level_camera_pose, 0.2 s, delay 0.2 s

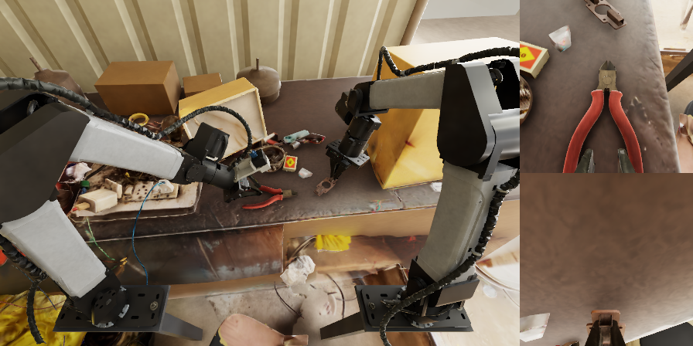R 216 525 408, -19 97 -17, 68 1 -74, 8. L -9 513 351, 76 65 10, 15 -1 -99, 20. Camera 557, 0 78 62, 100 0 0
R554631352481597483568501426008 L498628338576565510515499401020

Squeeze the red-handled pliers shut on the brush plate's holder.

R556631353484598484567499426000
